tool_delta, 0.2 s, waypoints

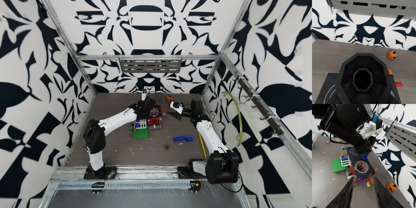R 96 614 457, -86 29 42, 33 -32 89, 43. L -72 657 561, -9 50 86, 99 0 11, 36. Camera 891, 1 77 63, 100 -1 0

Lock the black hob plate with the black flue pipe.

R500500500500500500499 L496500502500500500464
